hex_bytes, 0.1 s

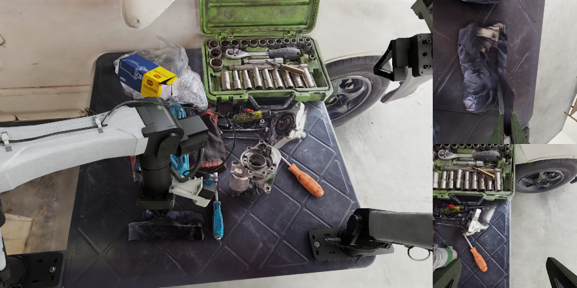R 370 354 356, -7 87 49, 99 1 12, 92. L -95 572 124, 0 87 -49, 1 -49 -87, 9. Camera 662, 4 89 46, 100 -4 0

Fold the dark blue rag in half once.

8008008008008008000008037DC80E7EC8027FDFFF
